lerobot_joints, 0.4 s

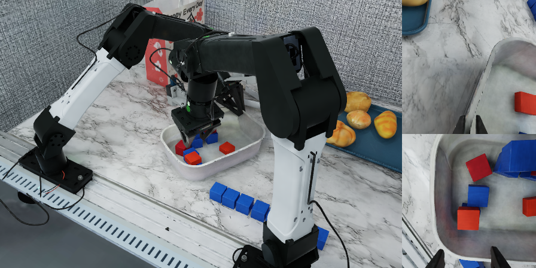R joints 59 98 76 -57 -2 -5, 176 -1 119, 7 17 -98, 90 -44 -1, 44. L joints -24 144 119 -59 51 62, 401 -21 64, -26 -74 -63, -96 11 26, 11. Camera -366 -326 658, 67 38 -64, 49 -87 0
{"right_j1.pos": 59.1, "right_j2.pos": 98.0, "right_j3.pos": 76.0, "right_j4.pos": -57.5, "right_j5.pos": -1.7, "right_j6.pos": -4.9, "right_grip.pos": 46, "left_j1.pos": -24.4, "left_j2.pos": 143.7, "left_j3.pos": 118.8, "left_j4.pos": -58.8, "left_j5.pos": 51.2, "left_j6.pos": 62.0, "left_grip.pos": 12}

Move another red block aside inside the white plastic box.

{"right_j1.pos": 59.5, "right_j2.pos": 98.8, "right_j3.pos": 73.5, "right_j4.pos": -52.5, "right_j5.pos": -0.7, "right_j6.pos": -2.8, "right_grip.pos": 46, "left_j1.pos": -24.4, "left_j2.pos": 143.7, "left_j3.pos": 118.8, "left_j4.pos": -58.8, "left_j5.pos": 51.2, "left_j6.pos": 62.0, "left_grip.pos": 2}
